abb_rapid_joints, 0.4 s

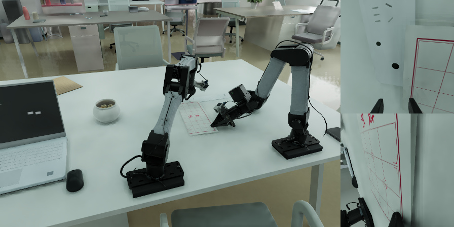R joints 33 104 26 34 -37 60, 229 -34 14, 15 82 -55, -10 -55 -83, 0. L joints -34 156 151 -69 -8 63, 493 7 43, 31 -4 -95, -95 9 -31, 31. Camera -555 434 631, 81 -26 -53, -30 -95 1
T_ROB_R: MoveAbsJ [33.5,103.8,25.9,33.9,-36.9,59.9], vmax, fine, tool0;
T_ROB_R: g_MoveTo 0.0;
T_ROB_L: MoveAbsJ [-34.0,156.5,151.4,-68.9,-8.2,62.7], vmax, fine, tool0;
T_ROB_L: g_MoveTo 30.8;

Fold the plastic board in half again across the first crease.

T_ROB_R: MoveAbsJ [33.6,103.6,25.9,32.7,-36.2,60.3], vmax, fine, tool0;
T_ROB_L: MoveAbsJ [-34.0,157.3,152.7,-69.7,-9.0,62.9], vmax, fine, tool0;
